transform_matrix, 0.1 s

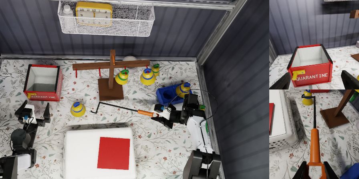R 363 -245 141, 29 73 -62, 95 -30 10, 32. L 415 289 159, 99 -13 0, -13 -99 -7, 92. Camera 2 -2 1205, 42 -13 -90, -6 -99 12
right matrix: 0.114 0.950 0.291 0.363 0.613 -0.298 0.731 -0.245 0.781 0.095 -0.617 0.141; gripper: 0.032
left matrix: -0.006 -0.133 0.991 0.415 -0.071 -0.989 -0.133 0.289 0.997 -0.071 -0.004 0.159; gripper: 0.092

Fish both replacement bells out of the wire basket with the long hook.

right matrix: 0.094 0.974 0.206 0.363 0.521 -0.224 0.824 -0.229 0.848 0.030 -0.528 0.118; gripper: 0.000
left matrix: -0.006 -0.134 0.991 0.415 -0.072 -0.988 -0.134 0.289 0.997 -0.072 -0.004 0.159
